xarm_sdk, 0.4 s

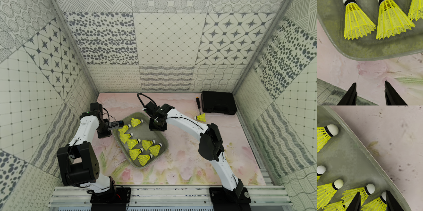R 342 75 104, 21 14 -97, 0 -99 -15, 37. L 312 369 111, 21 0 -98, -93 -32 -20, 41. Camera -106 62 878, 63 0 -77, 0 -100 0
right.set_servo_cartesian([342.5, 74.9, 103.8, -171.3, -11.9, -1.8])
right.set_gripper_position(345)
left.set_servo_cartesian([311.6, 368.7, 110.9, -168.3, -3.7, -71.9])
left.set_gripper_position(378)

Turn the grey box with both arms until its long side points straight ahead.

right.set_servo_cartesian([367.5, 88.0, 107.6, -166.4, -16.9, 9.3])
right.set_gripper_position(337)
left.set_servo_cartesian([278.3, 314.1, 102.8, -169.4, -3.0, -65.8])
left.set_gripper_position(383)
